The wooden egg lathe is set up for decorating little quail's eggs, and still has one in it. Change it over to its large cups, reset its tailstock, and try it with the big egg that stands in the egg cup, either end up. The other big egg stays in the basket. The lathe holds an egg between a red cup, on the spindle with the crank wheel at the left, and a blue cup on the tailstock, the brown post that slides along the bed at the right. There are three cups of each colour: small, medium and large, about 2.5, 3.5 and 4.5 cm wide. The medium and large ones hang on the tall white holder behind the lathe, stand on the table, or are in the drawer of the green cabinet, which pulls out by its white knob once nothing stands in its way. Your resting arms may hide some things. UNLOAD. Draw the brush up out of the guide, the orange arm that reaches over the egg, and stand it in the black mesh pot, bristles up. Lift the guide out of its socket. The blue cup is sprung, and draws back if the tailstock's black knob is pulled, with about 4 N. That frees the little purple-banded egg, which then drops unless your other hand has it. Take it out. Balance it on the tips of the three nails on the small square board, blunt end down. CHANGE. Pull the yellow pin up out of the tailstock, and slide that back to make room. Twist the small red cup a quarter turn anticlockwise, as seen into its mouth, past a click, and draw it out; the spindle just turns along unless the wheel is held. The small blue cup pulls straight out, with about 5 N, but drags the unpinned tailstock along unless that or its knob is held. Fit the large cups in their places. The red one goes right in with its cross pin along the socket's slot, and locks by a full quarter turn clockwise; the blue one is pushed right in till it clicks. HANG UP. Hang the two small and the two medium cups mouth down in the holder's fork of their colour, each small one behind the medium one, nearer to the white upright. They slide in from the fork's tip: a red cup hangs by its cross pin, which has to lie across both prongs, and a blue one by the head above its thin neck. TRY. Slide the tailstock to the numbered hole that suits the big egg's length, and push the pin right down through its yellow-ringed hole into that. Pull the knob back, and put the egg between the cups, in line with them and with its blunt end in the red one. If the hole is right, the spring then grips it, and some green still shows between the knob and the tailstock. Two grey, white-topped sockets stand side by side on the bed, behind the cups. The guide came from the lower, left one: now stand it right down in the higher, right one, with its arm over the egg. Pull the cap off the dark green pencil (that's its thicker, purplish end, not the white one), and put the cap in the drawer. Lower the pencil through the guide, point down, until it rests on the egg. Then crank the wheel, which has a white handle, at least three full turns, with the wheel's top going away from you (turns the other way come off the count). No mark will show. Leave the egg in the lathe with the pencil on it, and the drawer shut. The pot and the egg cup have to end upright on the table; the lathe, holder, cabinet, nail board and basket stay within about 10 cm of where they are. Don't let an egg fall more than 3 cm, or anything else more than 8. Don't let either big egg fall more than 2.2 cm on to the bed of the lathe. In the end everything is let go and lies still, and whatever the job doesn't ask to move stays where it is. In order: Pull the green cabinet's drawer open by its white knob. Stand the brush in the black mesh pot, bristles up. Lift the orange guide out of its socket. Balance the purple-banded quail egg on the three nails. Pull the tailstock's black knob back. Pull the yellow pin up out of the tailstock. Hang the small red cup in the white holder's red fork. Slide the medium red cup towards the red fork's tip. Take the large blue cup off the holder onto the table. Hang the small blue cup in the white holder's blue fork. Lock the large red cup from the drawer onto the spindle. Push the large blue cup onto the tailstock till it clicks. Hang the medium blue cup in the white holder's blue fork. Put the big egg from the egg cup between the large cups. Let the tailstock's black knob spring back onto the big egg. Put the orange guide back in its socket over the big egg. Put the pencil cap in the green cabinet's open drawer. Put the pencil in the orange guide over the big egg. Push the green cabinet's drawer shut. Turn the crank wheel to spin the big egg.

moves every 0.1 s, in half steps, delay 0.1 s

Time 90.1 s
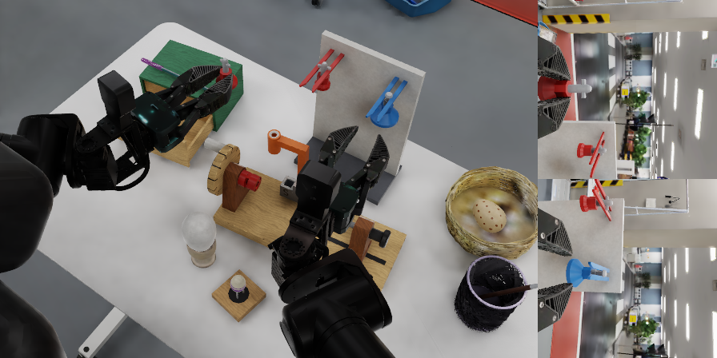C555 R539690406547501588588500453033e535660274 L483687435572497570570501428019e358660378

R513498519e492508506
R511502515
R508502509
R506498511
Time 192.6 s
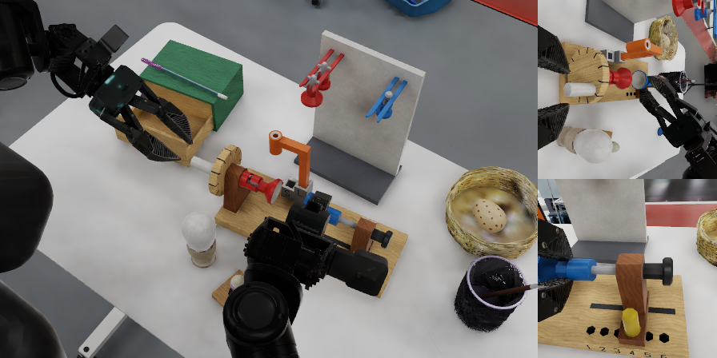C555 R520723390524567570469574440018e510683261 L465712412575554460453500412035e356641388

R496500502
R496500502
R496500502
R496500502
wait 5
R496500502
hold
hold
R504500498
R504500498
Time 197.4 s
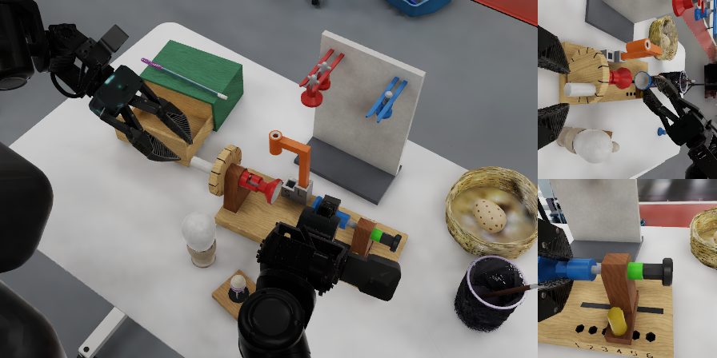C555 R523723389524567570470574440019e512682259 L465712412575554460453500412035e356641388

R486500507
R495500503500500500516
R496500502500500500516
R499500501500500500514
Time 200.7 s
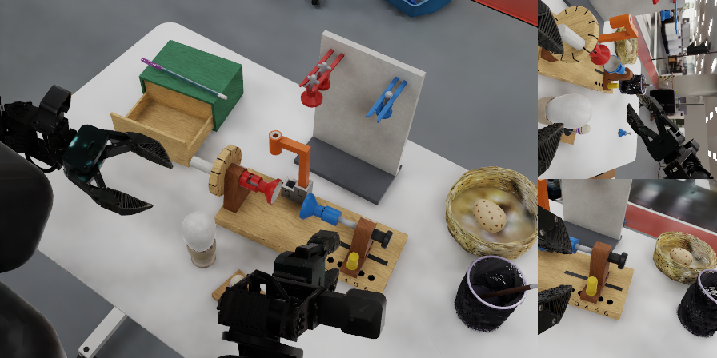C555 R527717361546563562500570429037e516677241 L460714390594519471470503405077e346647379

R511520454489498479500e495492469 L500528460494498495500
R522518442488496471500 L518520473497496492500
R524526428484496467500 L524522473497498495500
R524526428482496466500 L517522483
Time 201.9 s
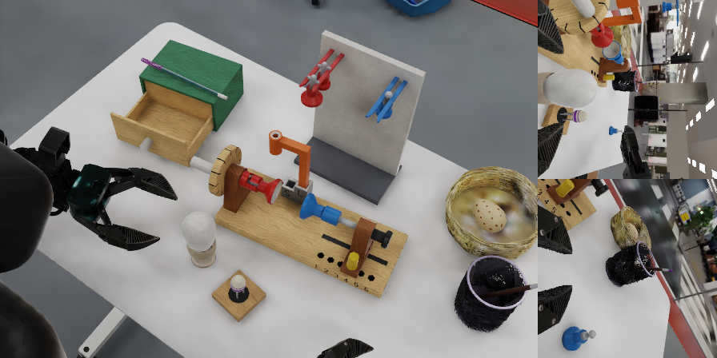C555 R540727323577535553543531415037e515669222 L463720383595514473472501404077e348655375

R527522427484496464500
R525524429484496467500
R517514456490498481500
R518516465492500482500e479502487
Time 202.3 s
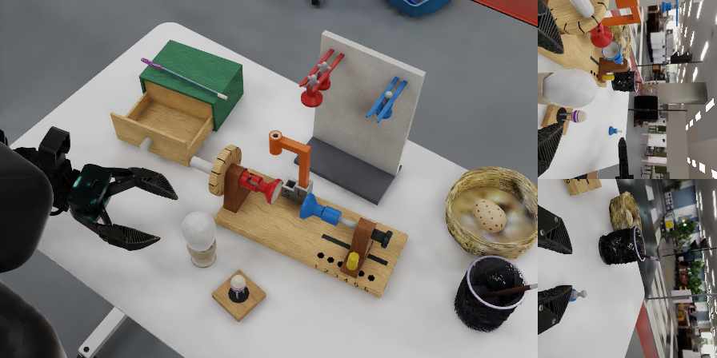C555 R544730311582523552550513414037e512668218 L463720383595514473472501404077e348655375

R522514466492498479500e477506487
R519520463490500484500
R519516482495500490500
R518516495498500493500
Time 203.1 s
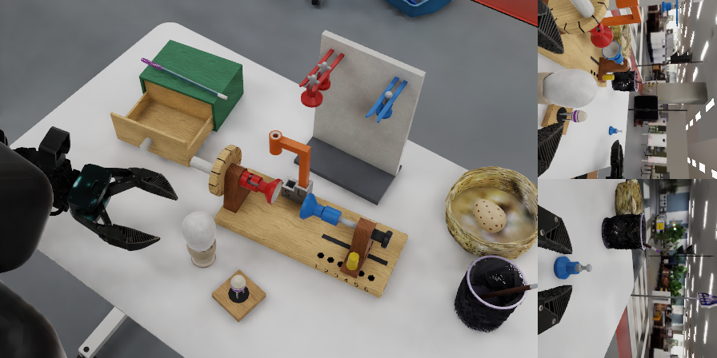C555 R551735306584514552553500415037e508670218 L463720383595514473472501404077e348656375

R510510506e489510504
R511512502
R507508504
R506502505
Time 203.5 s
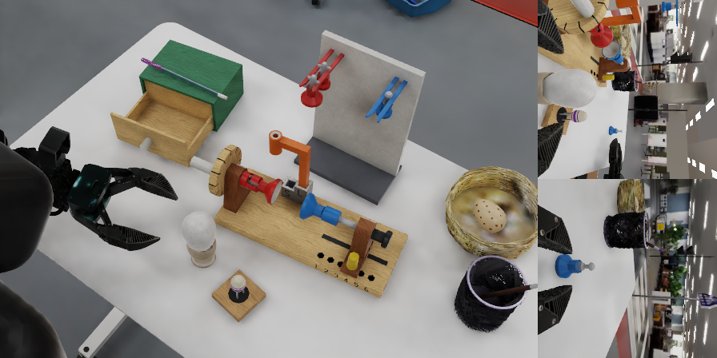C555 R553737307584514552553500415037e507671218 L463720383595514473472501404077e348656375

hold
hold
hold
R504502504 L507504498
R506506508 L514508496
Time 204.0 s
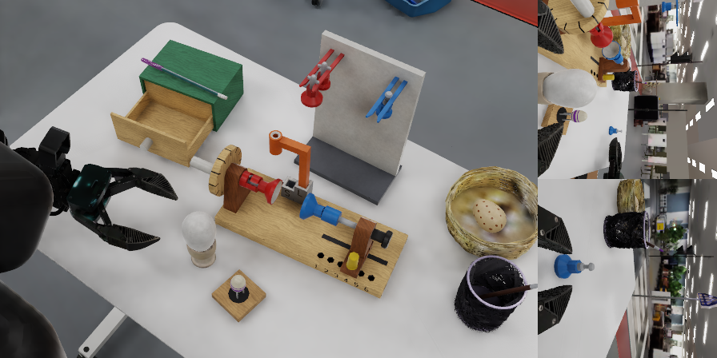C555 R553738307584514552553500415037e507672220 L464720382595514472472501404077e349657375

R514512515 L525512496
R518514519 L532514497
R524512518 L537512495
R527510518 L535510496
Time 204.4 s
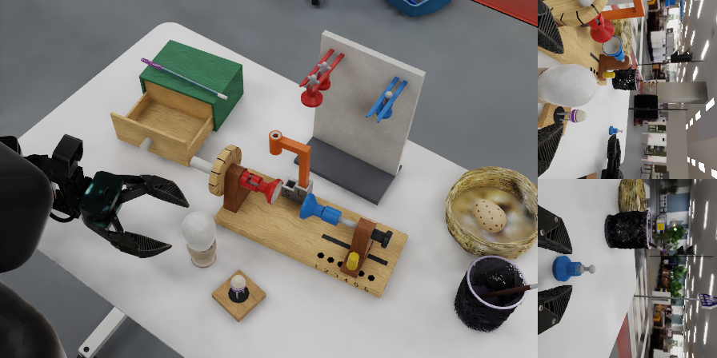C555 R557740311584514552553501415037e507674222 L471723380595514472472500404077e352659375

R524506516 L531506498
R521502513 L527504500
R512502508 L517502502
R507500504 L509500502
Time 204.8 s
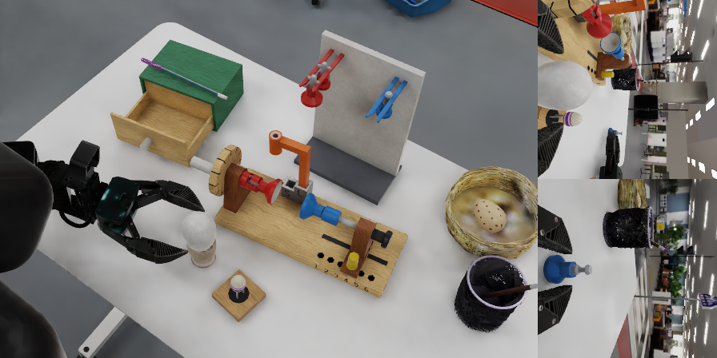C555 R560741313584514552553501415037e507675224 L475724379595514472472500404077e355661375

R501500501501500499462 L503500505500498500471
R501500501501500499462 L502500504500498500471
R499500501499500499471 L502500504500500500476
R499500501499500499482 L500500503500500500490
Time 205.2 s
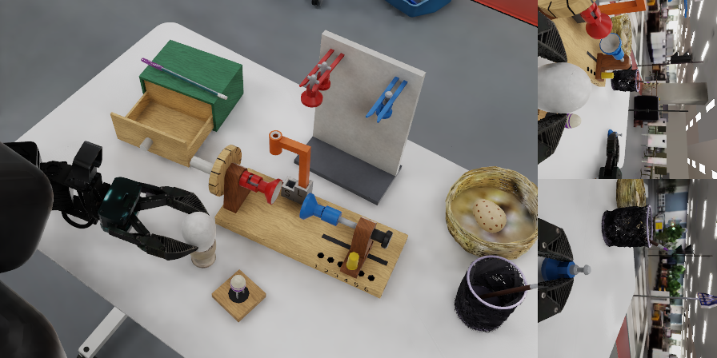C555 R560741313584514552552500415019e507675224 L475724379595514472472500404055e355661375

R500500500500500500482 L500500503500500500493
R501500499500500500482 L500500503500498500494
L500500503500500500493
hold
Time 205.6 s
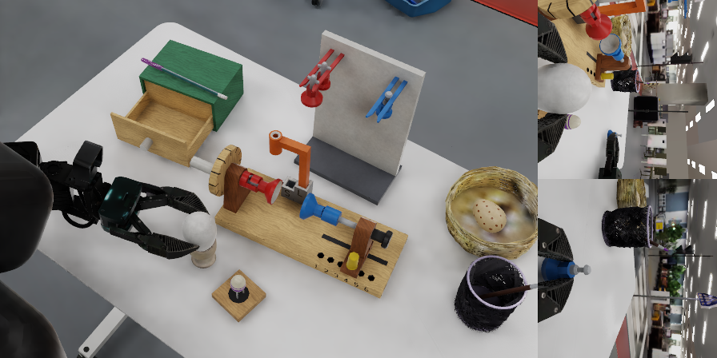C555 R560741313584514552552500415019e507675224 L476724379595514473472500404055e355661375

L499500501500500500504
R500494500 L500498500
R500490500 L500496500500500500490
R501478499 L499484499
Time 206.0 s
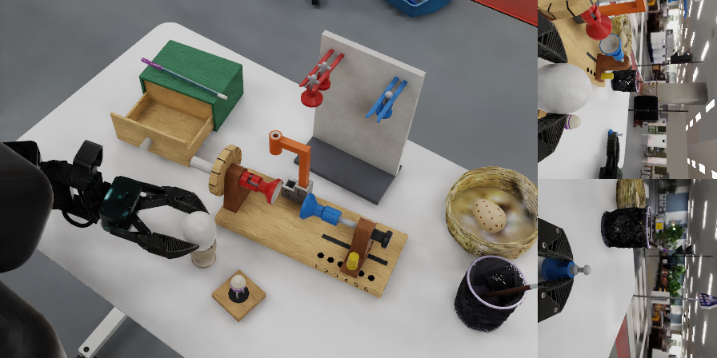C555 R560740313584513552552501415019e508674224 L476723379595514473472500404055e355661375

R500468497 L499474501500500500504
R500470497 L500464500
R499480499 L501462501
R500488497 L501464501
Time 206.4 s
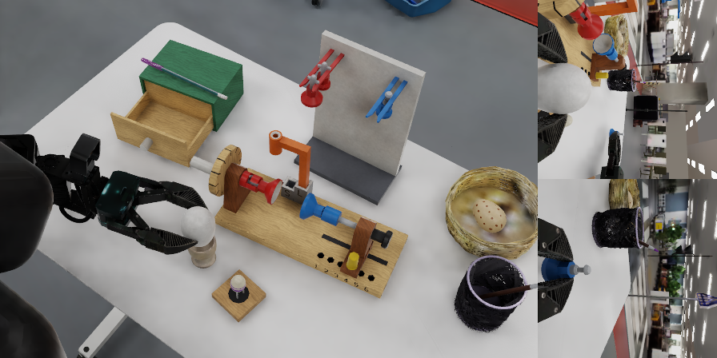C555 R560734313584514552552501415019e511671221 L475717379595514473472500404055e352657376

R501490499 L500470503501500499490
R500494497 L500478503
L500482503501500501504
L500482503
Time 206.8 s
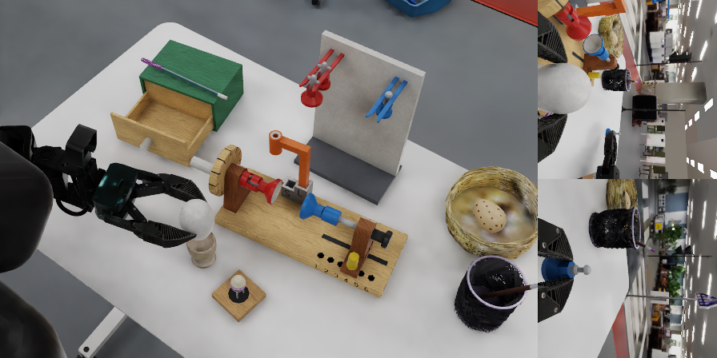C555 R560733313584514552552501415019e512670221 L475714379595515473472500404055e350655377

L500480503
L501482501
L500482503501498499490
L500488503
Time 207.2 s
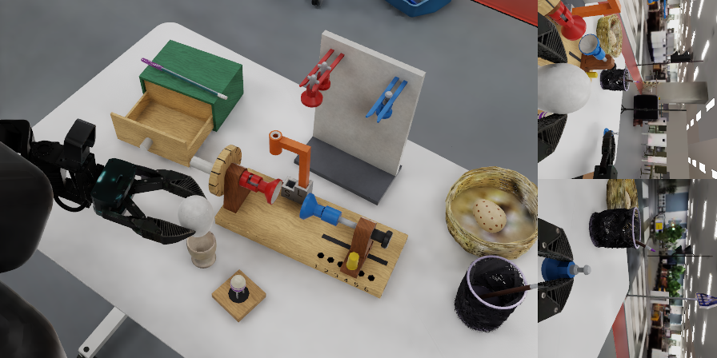C555 R560733313584514552552500415019e512670221 L475711379595515473473501404055e349653378

L500494503500500500504
hold
hold
L499498501500500500490
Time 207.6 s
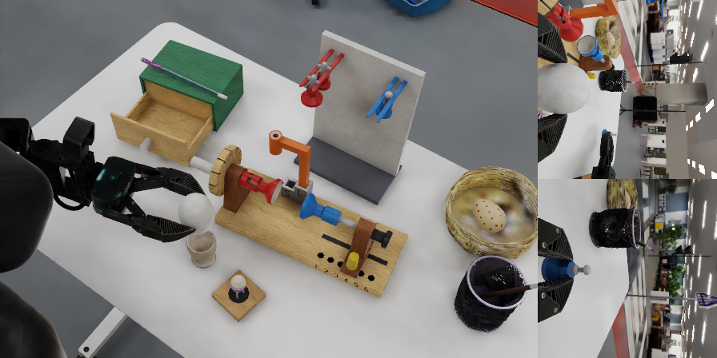C555 R560733313584514552552500415019e512670221 L475710379595515473473501404055e349652378

L499498501500500500504
hold
hold
L500500500500500500490
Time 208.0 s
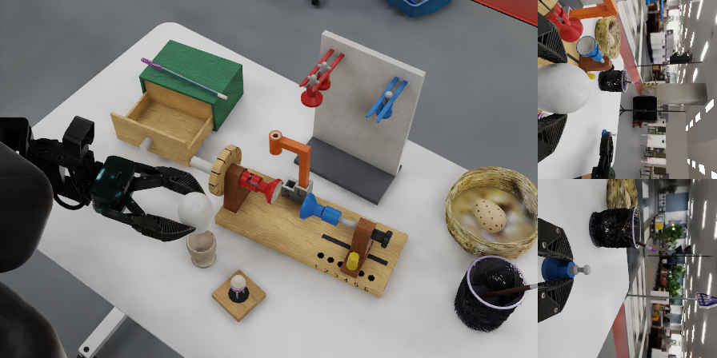C555 R560733313584514552552500415019e512670221 L475710379595515473473501404055e348652378

hold
R497492516500498500490 L500500500500500500504
R492486530500494500490
R488472550503492500490
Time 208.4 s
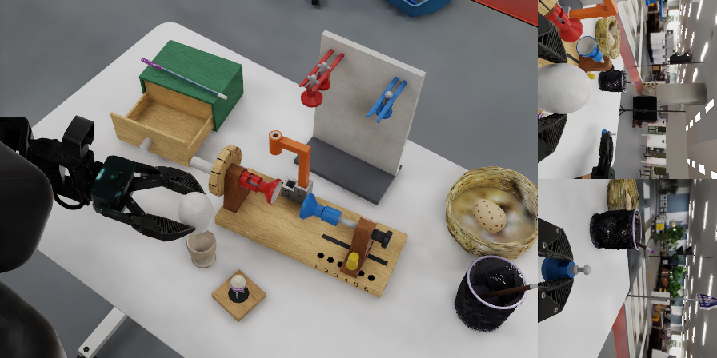C555 R559732316583514554554500416019e513670221 L475710379595515473473501404055e348652378

R483466562501488499490 L500500500500500500490
R483466562503488500490
R483466562501488501490 L500500500500500500504
R480466565500490500490
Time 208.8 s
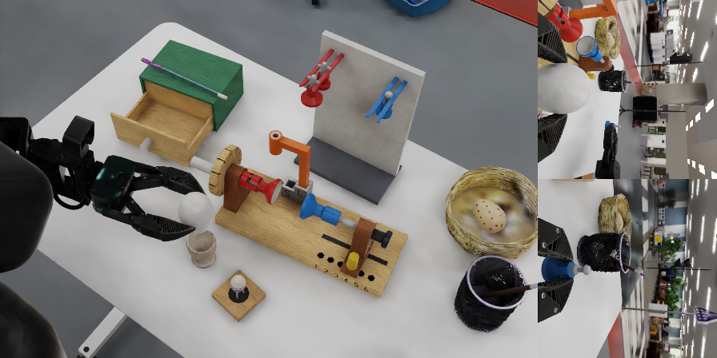C555 R556726328579514560560500420019e516669223 L475710379595515473473501404055e348652378

R480462571503488500490
R489474546501492501490 L500500500500500500490
R487476545501492501490
R484472555500490500490e501506511 L500500500500500500504
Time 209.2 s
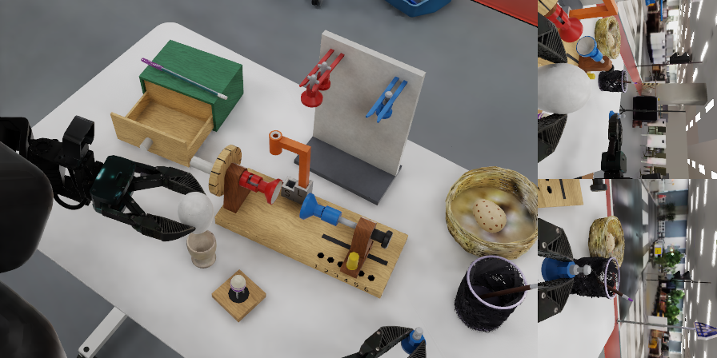C555 R553721337576514564565500424019e518669225 L475710379595515473473501404055e348652378

R480464568501488501490e501508517
R489472546503494503490
R487472548503494500490
R482472559500490500490
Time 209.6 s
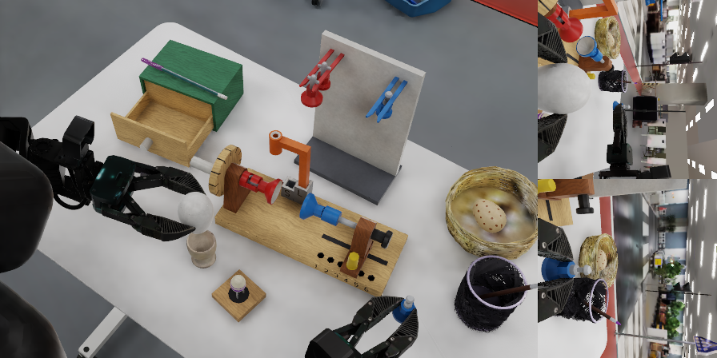C555 R550716347572514568569499428019e519670228 L475710379595515473473501404055e348652378

R478462571503488503490
R486472546504492501490 L500500500500500500490
R484474545503492500490
R481474558500490500490 L500500500500500500504
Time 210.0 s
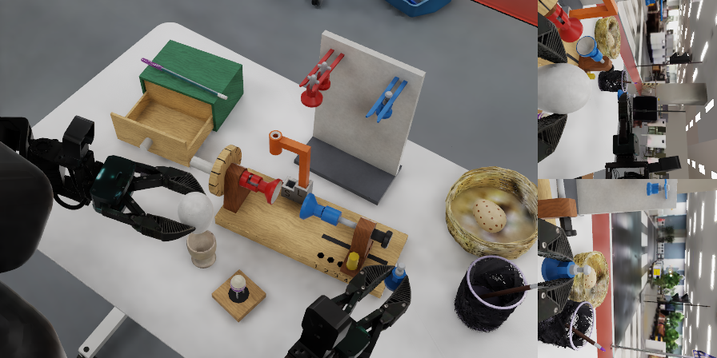C555 R547710358566514573574499433019e520671233 L475710379595515473473501404055e348652378

R478460571501488501490
R485472548503492503490
R486472546503492503490
R481472558501490501490
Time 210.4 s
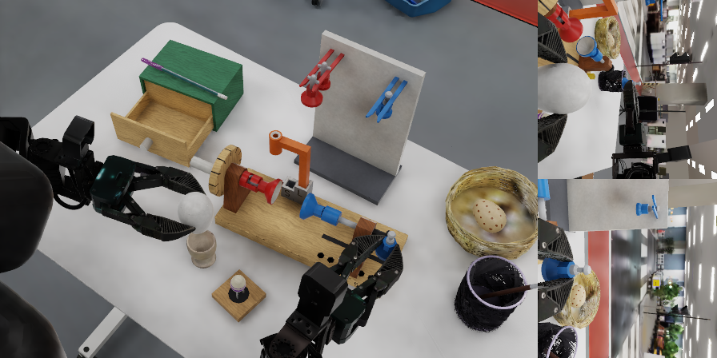C555 R544706367562515577578500437019e521672237 L475710379595515473473501404055e348652378

R478460571503488500490e498514538 L500500500500500500490
R483474546501492501490 L500500500500500500504
R486472546501494501490
R482468559501490501490
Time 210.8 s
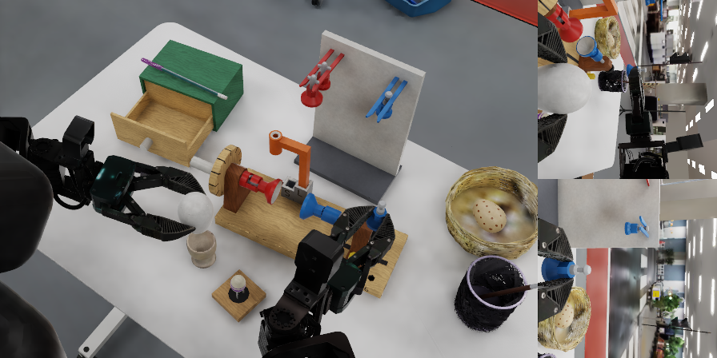C555 R541701377558515580581499442019e522674243 L475710379595515473473501404055e348652378

R478458571503488503490 L500500500500500500490
R486472546501492501490
R485472548501492501490 L500500500500500500504
R482476554500490500490
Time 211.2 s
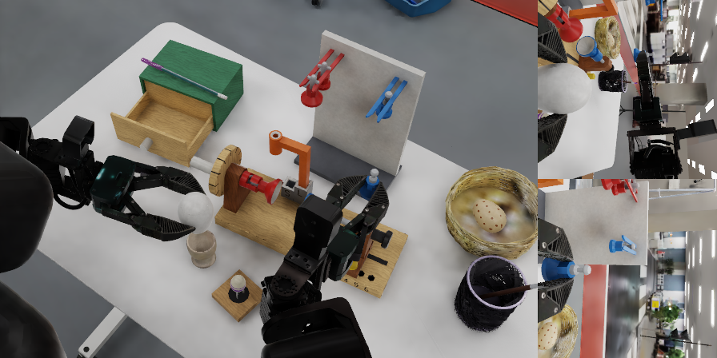C555 R538696387552515584585500447019e523674249 L475710379595515473473501404055e348652378

R484468558503490500490
R489478543501494501490
R492484536501496501490
R496488534501496501490
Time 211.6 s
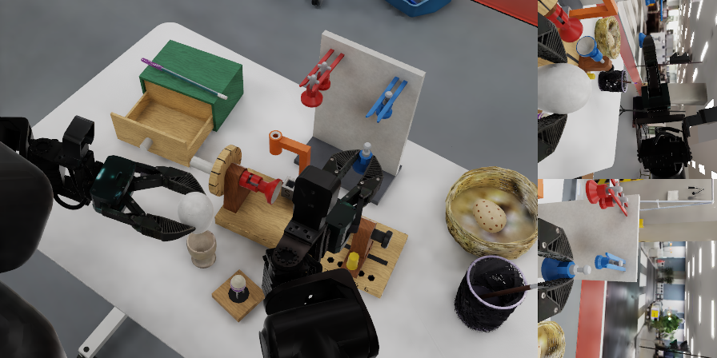C555 R536691396549514586587500451019e523675256 L475710379595515473473501404055e348652378

R498490530 L500500500500500500490
R497490524500496500490
R497492521 L500500500500500500504
R498494520e492506512
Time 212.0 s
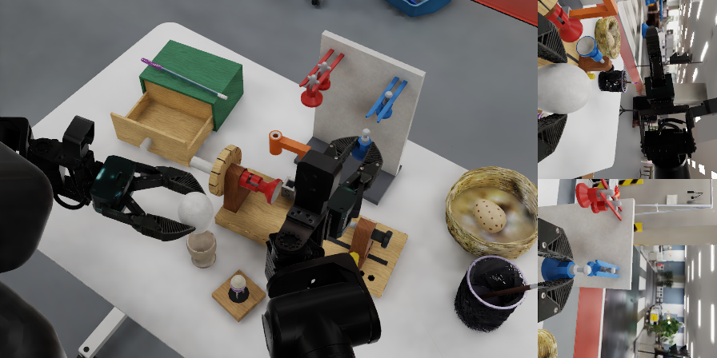C555 R537690400547514587588499452019e523675259 L475710379595515473473501404055e348652378

R500496518e489508512
R504496517 L500500500500500500490
R505500512 L500500500500500500504
R502496510
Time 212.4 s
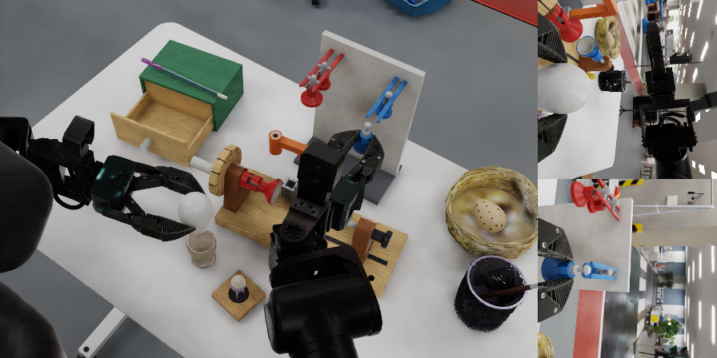C555 R537690403547514587588500453019e522675261 L475710379595515473473501404055e348652378

R499496507
R498496506 L500500500500500500490
R496496504
R496496504 L500500500500500500504
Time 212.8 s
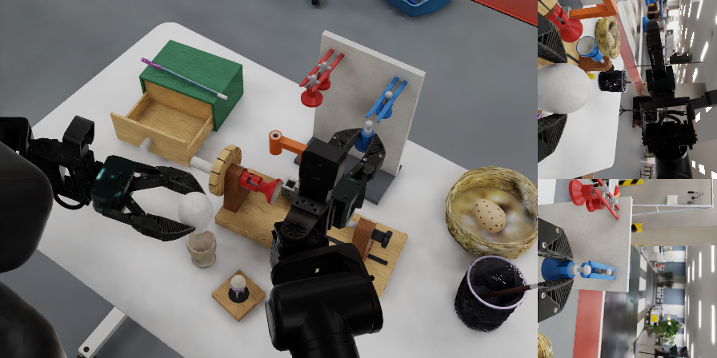C555 R538689403547514587588500453019e522675262 L475710379595515473473501404055e348652378

R496496504
R497498503
hold
hold
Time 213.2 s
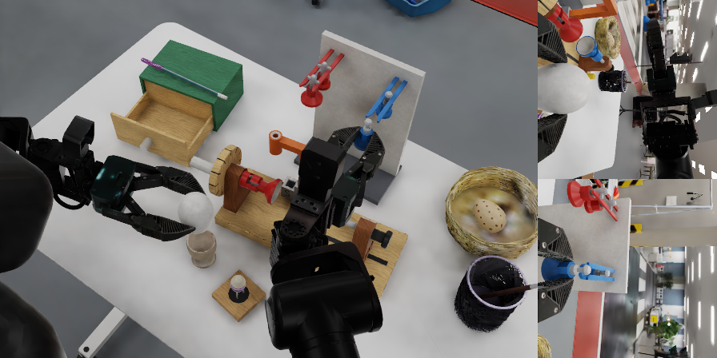C555 R537689404547514587588500453019e522675262 L475710379595515473473501404055e348652378

L500500500500500500490
R502500504 L500500500500500500504
R505500507500500503490
R508500512
R512500516 L500500500500500500490
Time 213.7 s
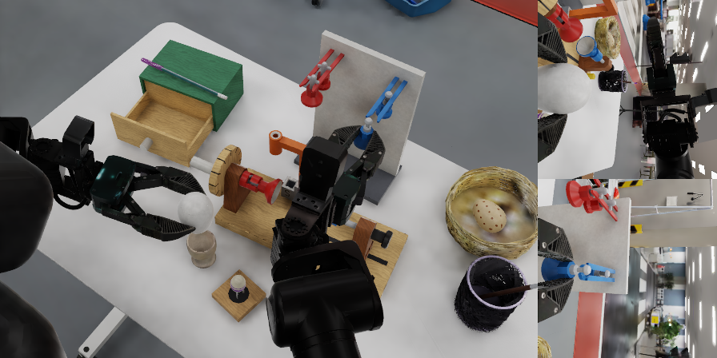C555 R538689405546514587588501453019e522675263 L475710379595515473473501404055e348652378

R514500518
R512500516 L500500500500500500504
R509498511
R508500509
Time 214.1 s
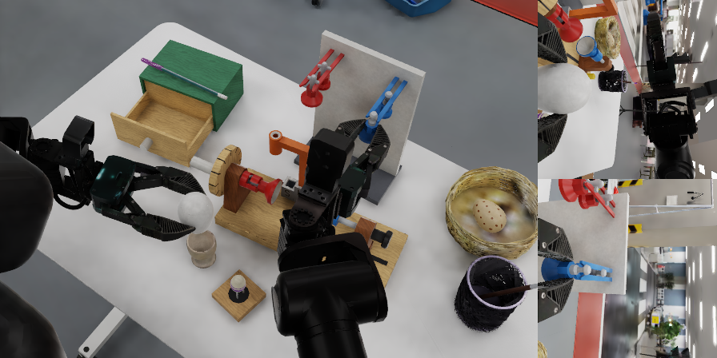C555 R540689408546514587588501453019e522675266 L475710379595515473473501404055e348652378

R509500511
R509500511
R511500512 L500500500500500500490
R506500508
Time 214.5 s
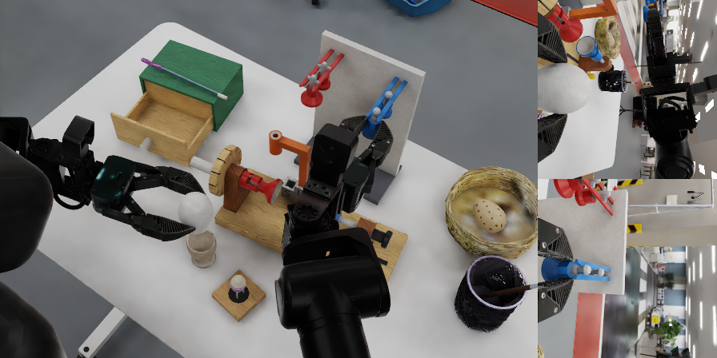C555 R541690410546515587588501453019e522675268 L475710379595515473473501404055e348652378

R504502504 L500500500500500500504
R503504503
R501504501
hold
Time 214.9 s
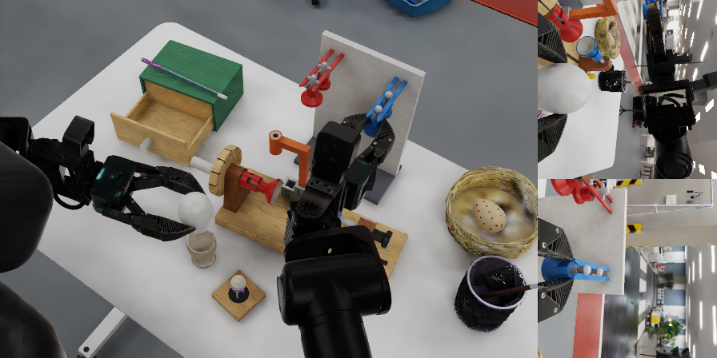C555 R542690411546514587588501453019e521675268 L475710379595515473473501404055e348652378

L500500500500500500490
L500500500500500500504
hold
R501504499
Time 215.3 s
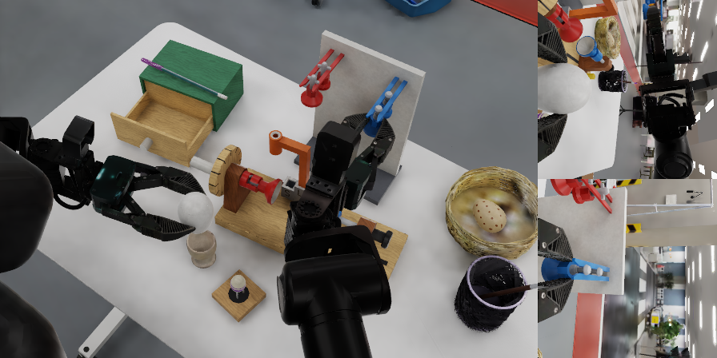C555 R542690411546514587588501453019e521675269 L475710379595515473473501404055e348652378

R501504499 L500500500500500500490
R501506499 L500500500500500500504
R501508499
R501508499
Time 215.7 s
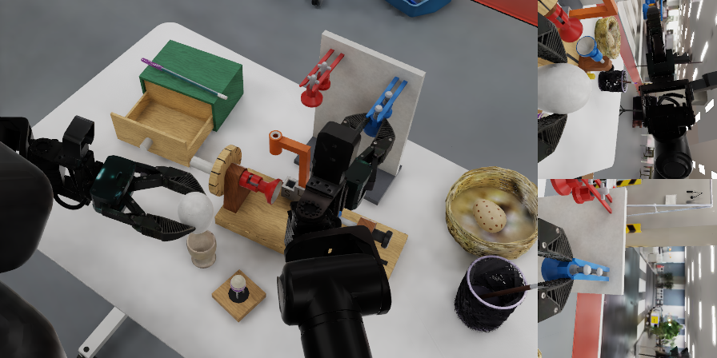C555 R542690411546514588588501453019e521675269 L475710379595515473473501404055e348652378

R500500500 L500500500500500500490
hold
L500500500500500500504
hold
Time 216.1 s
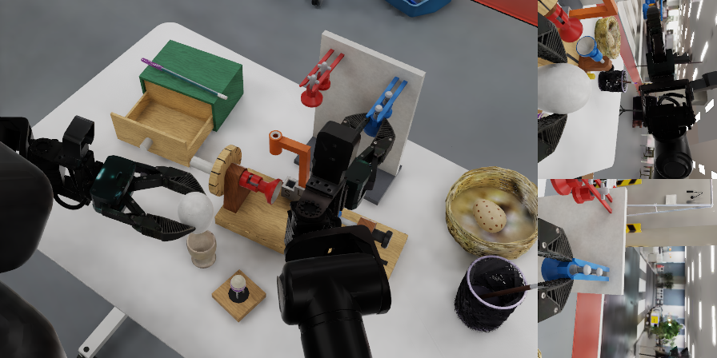C555 R542690411546514587588501453019e521675269 L475710379595515473473501404055e348652378

hold
R500500500500500500516 L503500500496498499490
R500500500500500500516 L506500500490494499504
R500500500500500500514 L513500498480488501500
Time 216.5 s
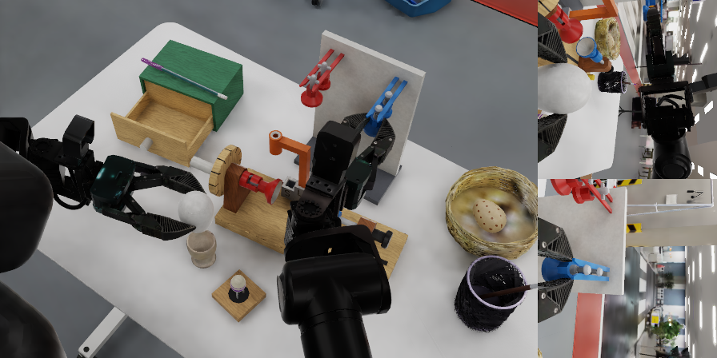C555 R542690411546515587588501453027e521675268 L476710380596514475475498403055e348652378

R501498499503500500506 L517500496475484502500
R495498490 L518500492470484500490
R490500481 L518504492466482502490
R482500466499498499500 L519504493465480501504
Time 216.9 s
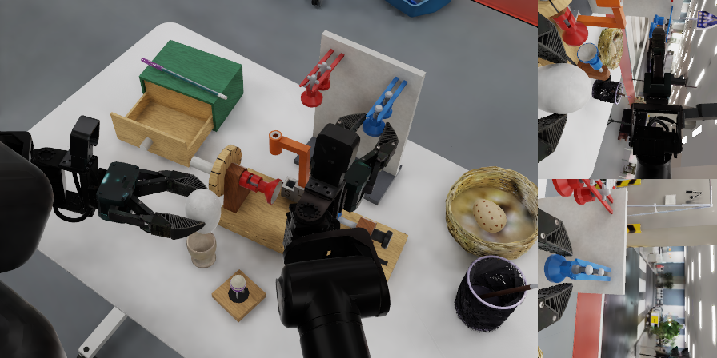C555 R541690410546514588588502453033e522675266 L479710381598511485488478403055e348654376

R479502455498496496500 L521500492465480501500
R486512453492486491513 L521502492466482502500
R494516455489480485513 L521500492467482501500
R509516460487476481510 L519500493467480501500
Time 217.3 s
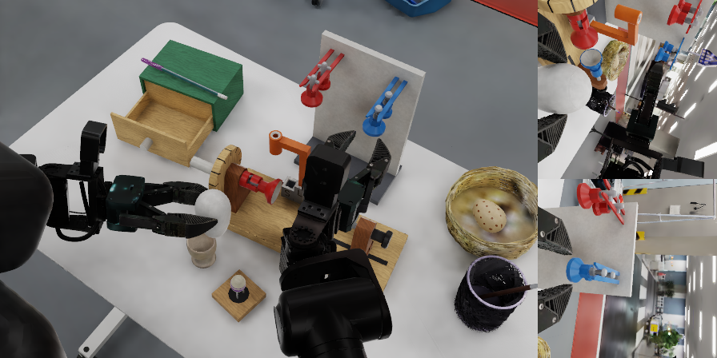C555 R538692401540515590592494461041e526672258 L483710381600509497501456410055e349657375

R509520465486472480500 L519500493466480502500
R516520466484472478500 L521500494466482499500
R518516471487472478500 L521498494466482499500
R518516471487472478500e526462467 L520498496467480501500
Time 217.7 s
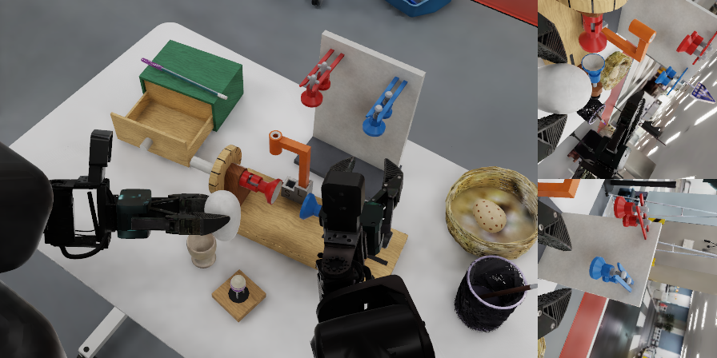C555 R539696395522521595596478482045e533664249 L487710381599511509514436425055e350660373

R519518469486474477500 L521496494467480501490
R521518468484474478500 L521498494466480499504
R519518469484472478500 L522498496466480499500e507528477
R521516470487472478500 L521498497467480501500e508528475
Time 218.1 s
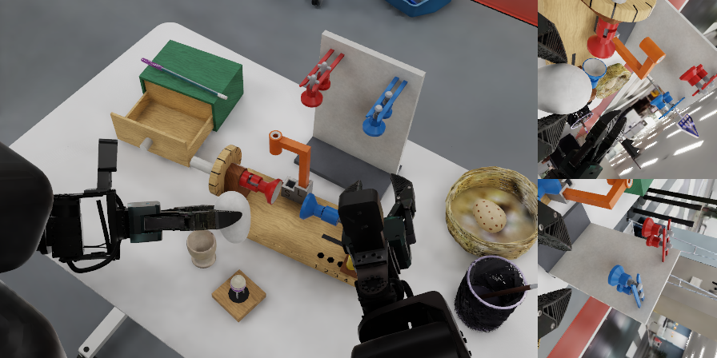C555 R542701388504530595592462508045e539656244 L491710381596516522526419447055e352664370

R518516471487472478500 L520496496466480502500
R518520471484472478500 L520496496466480499500
R518516471484472478500 L522496496466480499500
R519516472487472478500 L521500497466480502500
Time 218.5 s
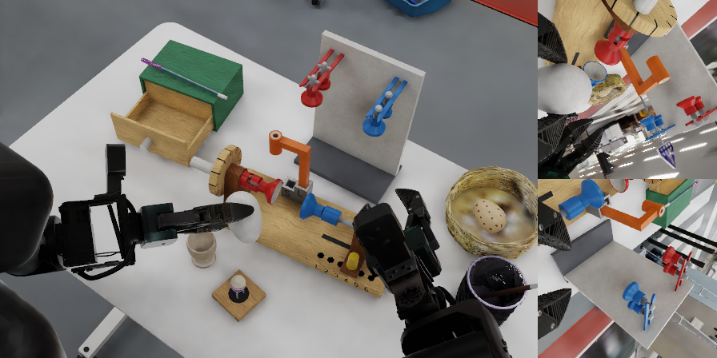C555 R544706382490541591582451531045e542650242 L495711381592524531533410472055e355669366

R519518472487472478500 L521496497467480501500
R519520469484472478500 L521496497467480498500
R518516471484472478500 L521498494466480499500
R519516472487472478500 L520498496467480501500
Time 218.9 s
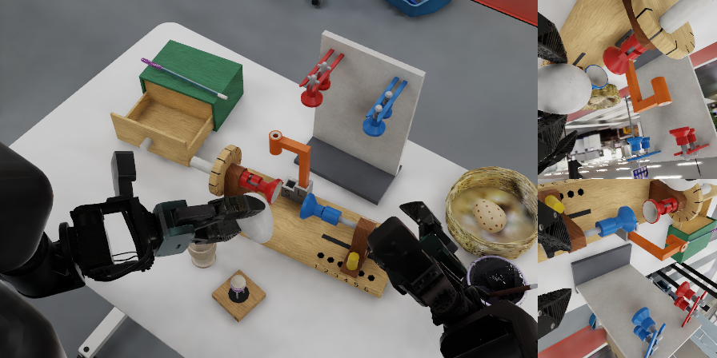C555 R546709376480551584567445550045e544647242 L498711381587532537536407495055e360674363

R518518473487472478500 L521496497466480499500
R518520473486474480500 L521498497466480499500
R514518478486474480500 L521496497467480501500e540534463
R506522490490478484500 L521498497467480501500e543532460
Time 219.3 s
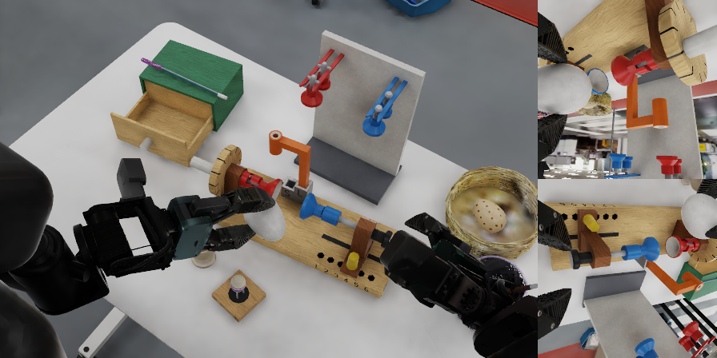C555 R550714370473564572546443568045e545646246 L503711380581543541535410525055e368680356

R501522501492482488500 L520498499466478499500
R495522509495490493500 L521500500467480501500
R494514516 L521502500470482500490
R494508510 L519506509480486501504
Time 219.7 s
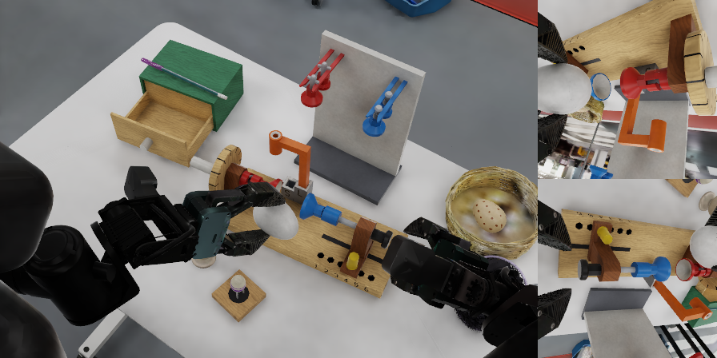C555 R549718371471567569539443572045e545646249 L506711380575551541531417547055e375684352

R496500504 L515508510489492501500
R497496503 L512510511493496499500
R497496503 L509510511494496500500
L510508509
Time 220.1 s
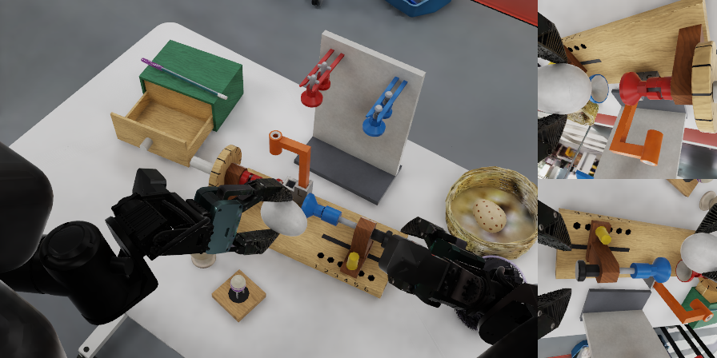C555 R549719372471567569539443572045e545647250 L508713382574554541529420553055e380686350

L510508509
L508508509
L504506504
hold
